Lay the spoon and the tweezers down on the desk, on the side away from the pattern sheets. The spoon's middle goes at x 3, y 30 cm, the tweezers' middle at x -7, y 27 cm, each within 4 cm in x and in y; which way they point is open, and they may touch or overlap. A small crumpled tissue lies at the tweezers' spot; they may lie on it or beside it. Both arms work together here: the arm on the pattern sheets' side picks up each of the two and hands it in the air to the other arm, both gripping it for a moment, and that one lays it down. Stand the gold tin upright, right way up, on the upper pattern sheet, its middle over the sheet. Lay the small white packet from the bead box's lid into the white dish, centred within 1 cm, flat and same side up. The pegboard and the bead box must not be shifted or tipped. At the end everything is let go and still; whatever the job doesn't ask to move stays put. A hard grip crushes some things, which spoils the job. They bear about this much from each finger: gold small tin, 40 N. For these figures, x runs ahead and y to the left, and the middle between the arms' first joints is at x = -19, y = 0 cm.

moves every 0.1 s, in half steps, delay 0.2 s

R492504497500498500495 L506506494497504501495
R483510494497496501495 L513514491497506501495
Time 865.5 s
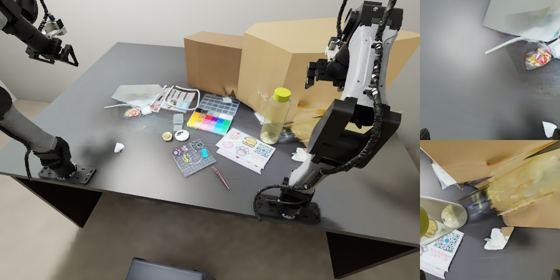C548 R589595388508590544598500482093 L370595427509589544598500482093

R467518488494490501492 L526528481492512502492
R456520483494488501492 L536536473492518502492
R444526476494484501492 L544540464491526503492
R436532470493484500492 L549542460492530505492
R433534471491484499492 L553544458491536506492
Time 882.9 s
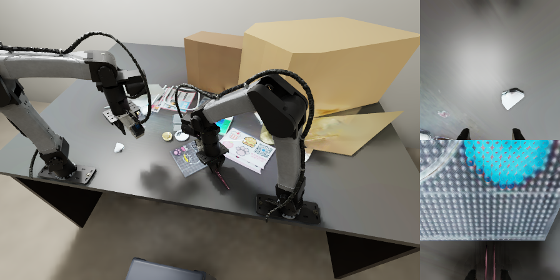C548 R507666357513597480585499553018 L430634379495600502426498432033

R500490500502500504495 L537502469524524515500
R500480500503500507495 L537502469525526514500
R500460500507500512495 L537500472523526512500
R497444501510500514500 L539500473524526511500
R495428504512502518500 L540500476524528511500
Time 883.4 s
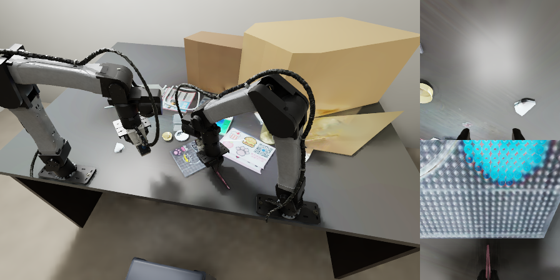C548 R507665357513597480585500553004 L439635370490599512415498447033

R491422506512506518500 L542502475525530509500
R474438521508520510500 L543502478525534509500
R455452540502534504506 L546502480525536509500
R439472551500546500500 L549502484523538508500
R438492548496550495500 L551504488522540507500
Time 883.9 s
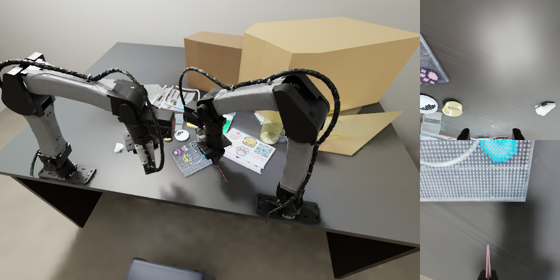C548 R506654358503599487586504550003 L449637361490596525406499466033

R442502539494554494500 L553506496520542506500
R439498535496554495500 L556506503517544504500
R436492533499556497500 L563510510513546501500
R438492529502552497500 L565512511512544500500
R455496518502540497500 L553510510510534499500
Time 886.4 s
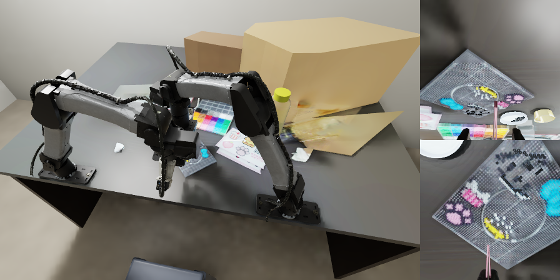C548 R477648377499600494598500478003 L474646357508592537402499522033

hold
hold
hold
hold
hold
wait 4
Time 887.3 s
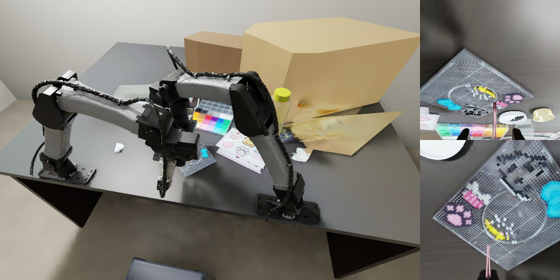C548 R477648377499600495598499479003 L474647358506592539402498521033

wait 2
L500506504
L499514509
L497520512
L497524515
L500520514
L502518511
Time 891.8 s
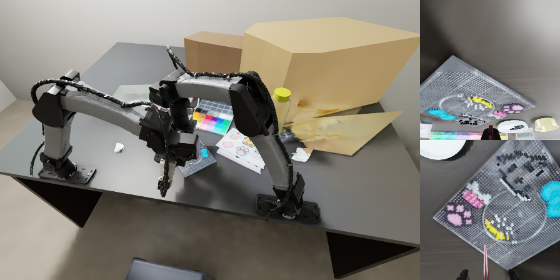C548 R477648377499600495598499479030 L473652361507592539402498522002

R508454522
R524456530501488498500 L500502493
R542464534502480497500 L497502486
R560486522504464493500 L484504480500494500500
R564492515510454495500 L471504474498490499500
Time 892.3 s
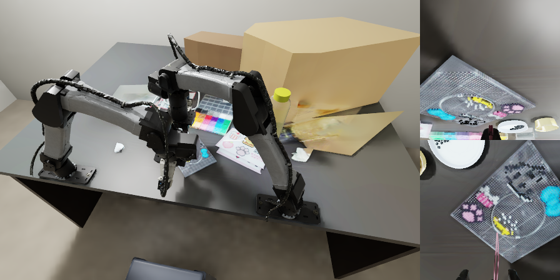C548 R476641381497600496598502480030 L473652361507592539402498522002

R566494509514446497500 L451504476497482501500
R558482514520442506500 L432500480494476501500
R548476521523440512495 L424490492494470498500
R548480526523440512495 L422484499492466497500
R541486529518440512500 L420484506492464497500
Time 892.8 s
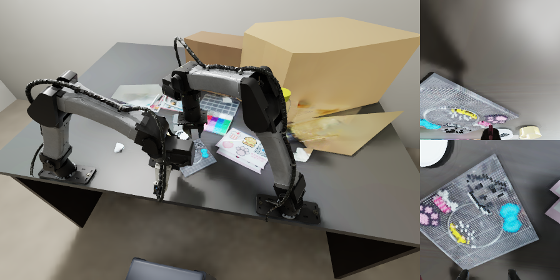C548 R489644381504600495600497506029 L466654358503592538401497515002

R538492529515438510500 L421488508492464497500
R535494527512438508500 L418492509492464497500
R534492524510438507500 L419494515492464497500
R533490523507438507500 L420494517492462497500
R533488523504438505500 L421494518492464497500
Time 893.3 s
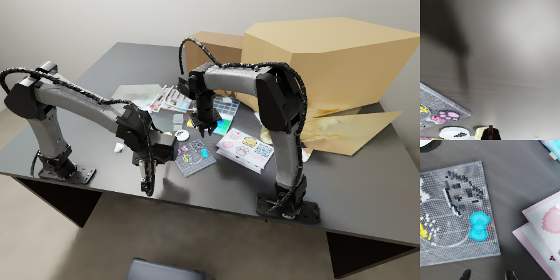C548 R499645384501600499592499539026 L452652359497594534400498496002

R531490522502438504500 L421496518491464499500
R530492520499438502500 L420496517491464499500
R531494515497438498500 L420498517491464499500
R531496515494438494500 L420498517493464500500
R528500516494438491500 L420498517493466500500
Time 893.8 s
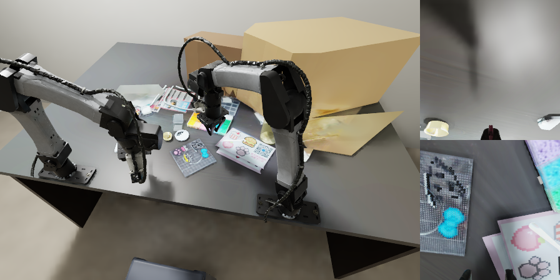C548 R505646389502600498574500568026 L438650364493596528403500476002

R529504518492438490500 L420500517493466500500
R532508516493440486500 L418504516493466500500
R536508518493442486500 L420508517491466499500
R536510518494442484500 L421516516491468499500
R533510519495444485500 L426520514494470498500
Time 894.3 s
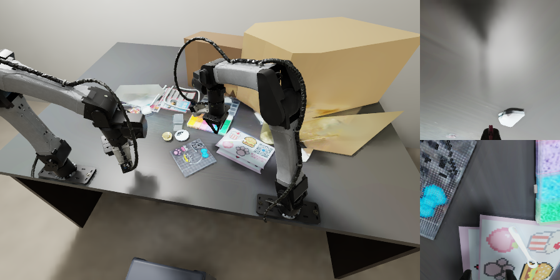C548 R510647392508600494546501589026 L424649369490597522410500457002

R527506513496456488500 L448518507496478500500
R524508511498462489500 L465524503496482500500
R523508512499466490500 L475528503497486498500
R521512511499468490500 L473532504497486498500
R520514510499472490500 L479526503498488496500
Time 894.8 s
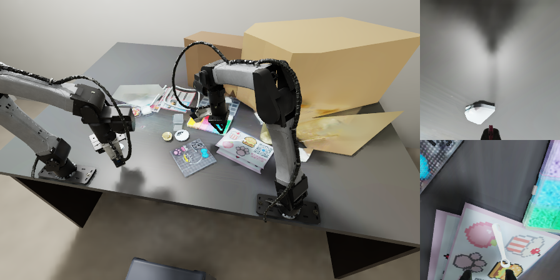C548 R514650395516599495520502598026 L413651372487598517417499444002

R516518508500478493500 L490522501498492496500
R515522507499484494500 L494522498498494496500
R514524504499488494500 L497522498499494497500
R513526506499488494500 L494524498499494497500
R514526504499488494500 L496524500
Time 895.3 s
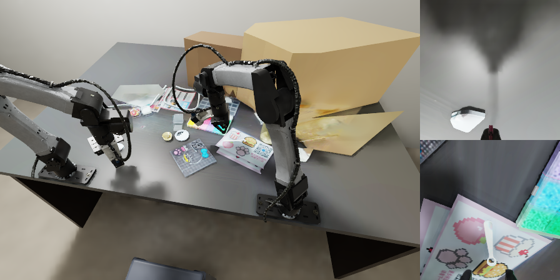C548 R516651397520598498507501600026 L410655372487598516420499440002

R512520503499492497500 L496520500
R511514502 L496514500
R508510503 L497510498
R507508500 L494510498
R508508498 L494510498
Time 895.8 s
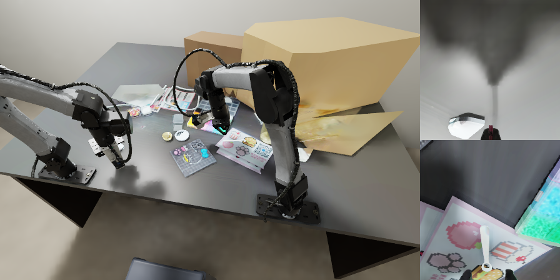C548 R517654397522598498502501600026 L410657373488598516420500440002

R508506498 L494510498
R504502500 L495508497
L498504499
hold
hold
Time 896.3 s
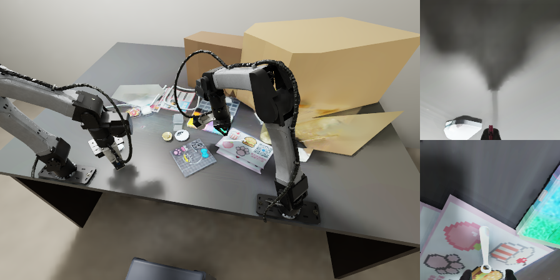C548 R518655397523597498501502600026 L409658372487598515421499439002

hold
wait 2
R505506496 L498506499
R510514492 L498512499
R509526494 L500520500
R504528500 L503522499
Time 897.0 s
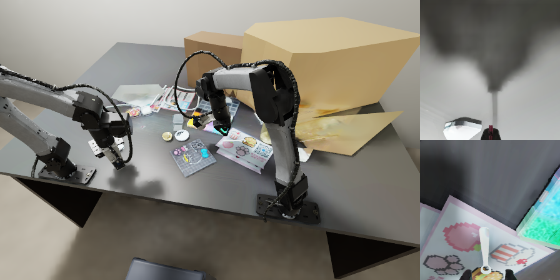C548 R518656397523597498501502600026 L409659372488598515421500438002

R498520506505500503500 L504520500
R495518508505500503500 L504518500
R495516508 L504516500
R496518507 L503516499
R498522503 L502514501
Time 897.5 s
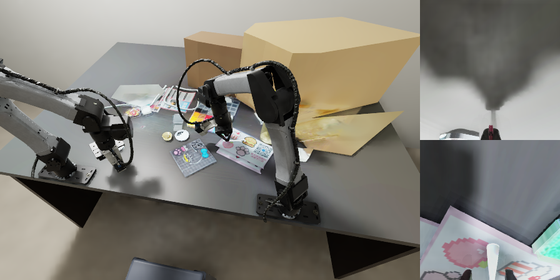C548 R520662395524597497501503600026 L408662372488598515421500438002

R498522503 L502514501
R496524502 L503514499
R496522502 L501514498
R497518501 L500510500
R500512500 L500506500
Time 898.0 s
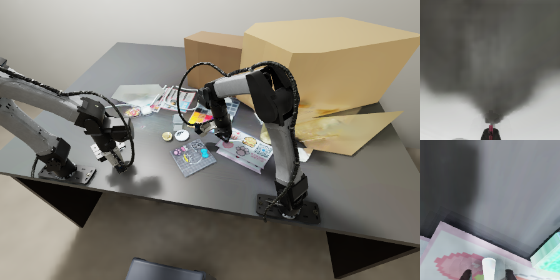C548 R519665396523597498501501600026 L409664372488598515421500438002

R498508499 L500504500
R498508499 L500504500
R498508499 L500504500
R500508500
R500506500
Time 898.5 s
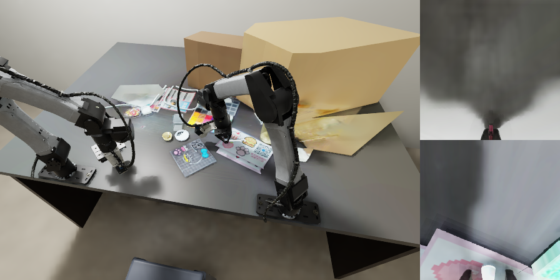C548 R519666396523597498501501600026 L409665372488598515422500438002

R498506499
R498506499
R500504500
R500504500
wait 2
R500502500500500500495 L500500500500500500522
R500500500500500500495 L500500500500500500522
R500500500500500500492 L500500500500500500513
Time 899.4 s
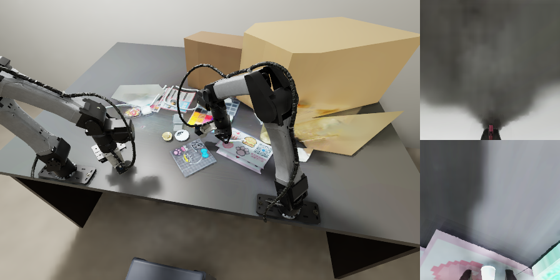C548 R519666396523597498501501600026 L409666372487598515422499438002

R500500500500500500492
R500500500500500500492 L500490500499500497500
R500500500500500500493 L501480498502500494500
R498500499500500500494 L501458498501500487500
R498500499500500500495 L502438501503500481500
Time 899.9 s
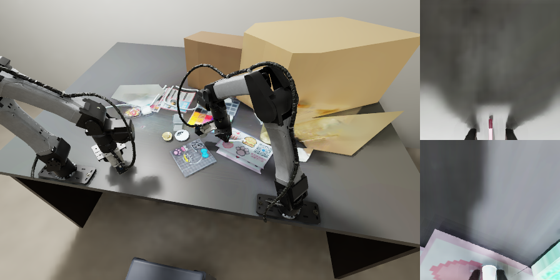C548 R519666396523597499501501600014 L409666372487598515422499438023

R498490499501500503495 L511424498505506482500
R500482500504500505495 L522418495504510483500
R500462500509500508495 L544432490504520493509
R498442499512500510506 L559448486506528502509
R496416500517502514500 L562466485507530507505
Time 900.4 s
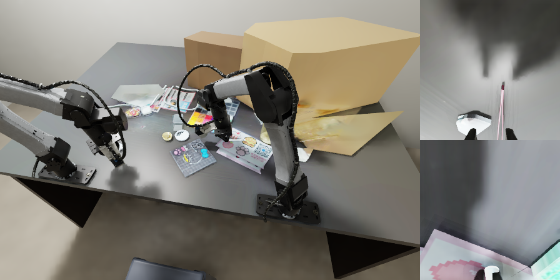C548 R519666396523597499501501600007 L412654372500598517421510439025

R493392503522502517500 L556478491507526507500
R482396495519518515500 L549480494508524505500
R474410485514534511500 L548480495508524505500
R464434479508546510500 L551480495509524504500
R458448473505554508500 L553480496510524507500
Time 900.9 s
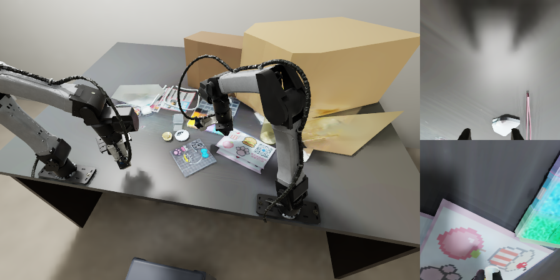C548 R518656397517598506505493600008 L423650369499598518412508453031

R459460471502558508500 L551480495511526505500
R457470470497562508500 L553480496511526505500
R458478468497562508500 L551482495511526505500
R458478468497562508500 L551482495510524507500
R457476467497562508500 L551482495510524507500
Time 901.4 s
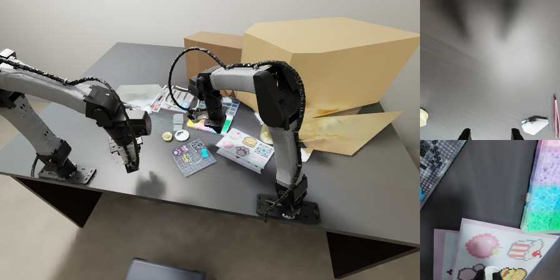C548 R511651394516598505531490595008 L433648367499598522406507465031

R455474471499562509500 L549480494510524507500
R455476471499562509500 L549480494511526505500
R456476469499562509500 L548482493511526505500
R455476471499564509500 L547484494513526506500
R454474472499564509500 L548484495512526508500
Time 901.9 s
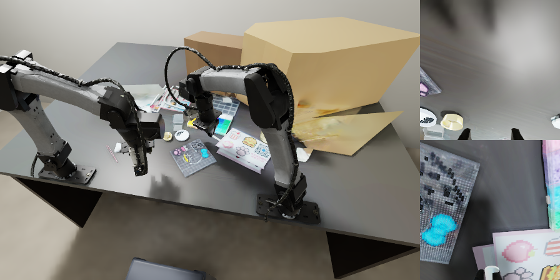C548 R502651390515599499564491576008 L445646365500597526402505480031

R454474472499562509500 L549482494512526508500
R454474472501562510500 L549482494513526506500
R454476472502562508500 L547482494513526506500
R454476472502562508500 L545484493513526506500
R451476476502562508500 L547486494513526506500
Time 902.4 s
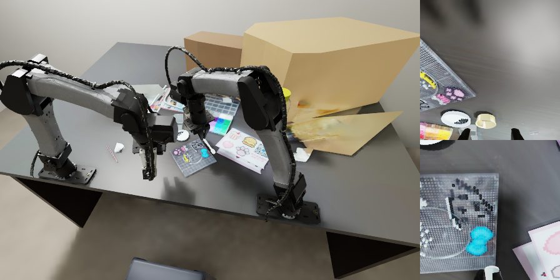C548 R494651385510599495587494549008 L456644363502595530400504495031

R453474477502562508500 L548486495513526506500
R453474477502562508500 L547490497513526506500
R456474479502558508500 L542492498513524506500
R466474483502546508500 L530494498513518506500
R469476485503542507500 L524496499511516505500
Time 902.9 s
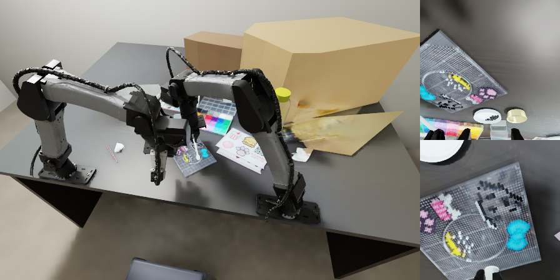C548 R486651381506600493598495517008 L467643362505594533400502509031

R472474489505536508500 L521498501509514504500
R469474492505534508500 L518498502509512504500
R469476492505530508500 L519498503508512503500
R470476495505528508500 L517502504508510503500
R471476493505526508500 L514504504506508502500
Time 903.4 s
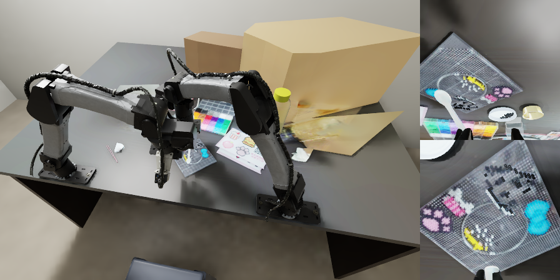C548 R482651378504600492600496495008 L471644361506593536401500516031

R470476495506526509500 L515508507506508502500
R476474496505518508500 L514504504506506499500
R481474500505512508500 L514500504506504499500
R484474502505508508500 L511498502506502499500
R489476502503506507500 L509498504506502499500
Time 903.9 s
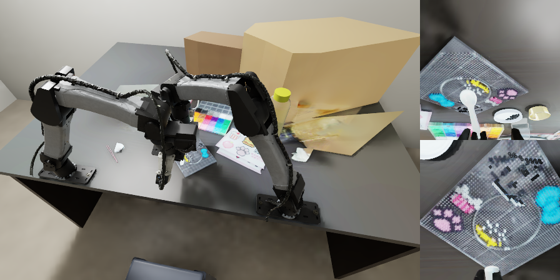C548 R479651377502600493598496482008 L472646361506593536402498520031

R489476502503504507500 L509496504506502499500
R487476501503502507500 L509496504506502499500
R491478499503502507500 L508496503
R497484498 L503498502
R499488497
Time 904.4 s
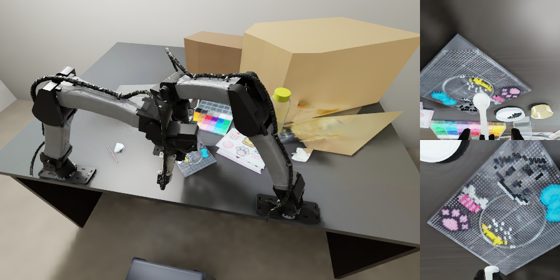C548 R477650377500600494598498479008 L473646362506592538402498520031

R501488498
R501488498
R501488498
R501488498
R501490498
R503496499
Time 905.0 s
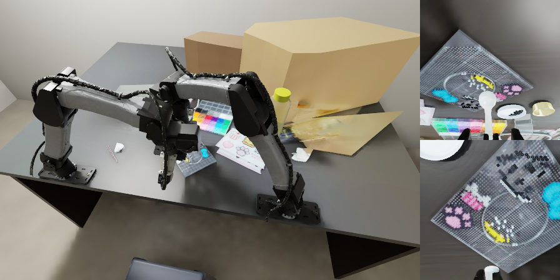C548 R477649377499600494598499478008 L474645362507592539402498521031

hold
R503506499
R502504501
R500504500
hold
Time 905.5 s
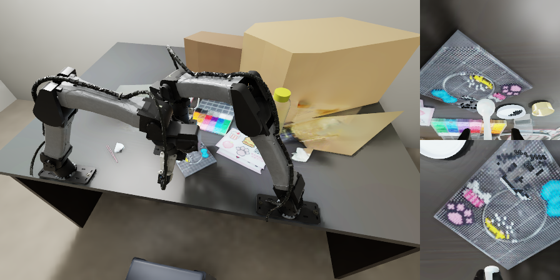C548 R477648377499600495598500478008 L474645362506592539402498521031

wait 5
L504508505
L506514509
L510516511
L510518511
L510520511
L507520514
L505524518
L501524517
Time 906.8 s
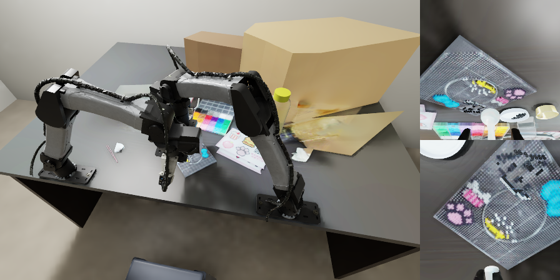C548 R477648377499600495598500478008 L475647362507592539403498522031

L497522515
L497518512
L495514511499498502495
L493514510499498502495
L493514510499498502492
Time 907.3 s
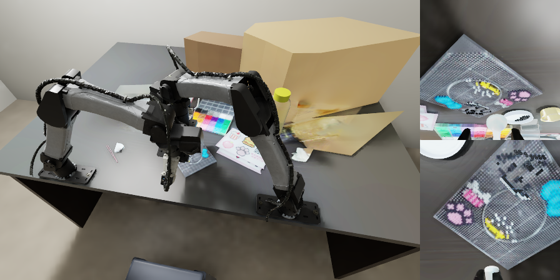C548 R477648377499600495598500478008 L476649363508592539403499523031

L495510508499498502492
L500504504500500500492
L502500501500500500492
L501500498500500500492
L498500499500500500493
